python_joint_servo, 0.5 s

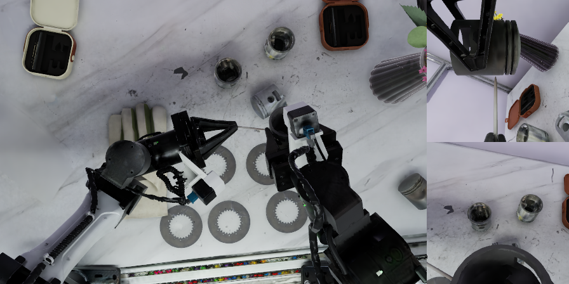R joints 36 71 66 -34 16 9, 324 -122 254, 76 22 -62, 31 -95 5, 57. L joints -32 101 44 58 40 63, 329 -30 213, 31 -95 3, -43 -16 -89, 2. Camera 274 12 865, 5 -2 -100, -1 -100 2
right.servo_j([0.634, 1.238, 1.152, -0.589, 0.286, 0.153])
right.gripper.move(0.057)
left.servo_j([-0.552, 1.761, 0.769, 1.016, 0.690, 1.092])
left.gripper.move(0.002)

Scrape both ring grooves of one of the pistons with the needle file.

right.servo_j([0.635, 1.235, 1.154, -0.580, 0.290, 0.154])
right.gripper.move(0.017)
left.servo_j([-0.553, 1.767, 0.770, 1.015, 0.698, 1.097])
left.gripper.move(0.000)
